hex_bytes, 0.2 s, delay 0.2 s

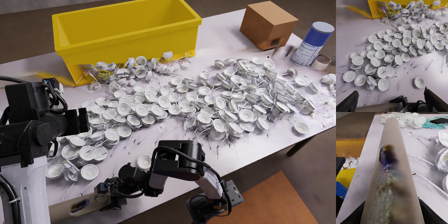R -261 832 205, -89 37 -27, -30 -2 95, 70. L -289 473 336, -12 71 69, 98 0 17, 91. Camera 874, 0 79 61, 100 0 0

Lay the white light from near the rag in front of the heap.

8068008008077FB800AFF800800800800800800000
